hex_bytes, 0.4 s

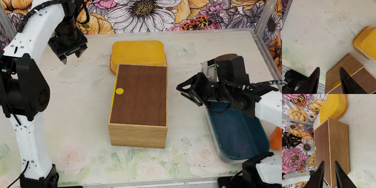R 130 640 514, -68 55 49, 59 80 -8, 25. L -230 595 614, -12 98 16, 78 0 63, 46. Camera 813, 0 79 61, 100 0 0

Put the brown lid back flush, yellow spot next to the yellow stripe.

8067F87FD7F27FF7FAB69800800800800800800817
